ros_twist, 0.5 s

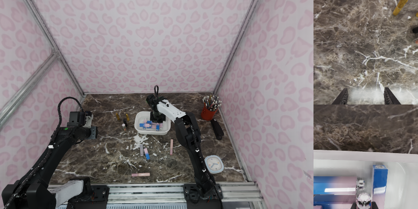R 420 -76 50, 13 -3 -99, -5 -100 2, 19. L 284 310 149, 48 1 -88, 3 -100 0, 48. Camera -115 -56 885, 64 -1 -77, -1 -100 1

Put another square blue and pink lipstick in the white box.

right_twist: {linear: {x: -0.001, y: -0.001, z: -0.007}, angular: {x: 0.00, y: 0.00, z: 0.00}}
right_gripper: {position: 0.000}
left_twist: {linear: {x: 0.000, y: 0.000, z: 0.000}, angular: {x: 0.00, y: 0.00, z: 0.00}}
left_gripper: {position: 0.049}
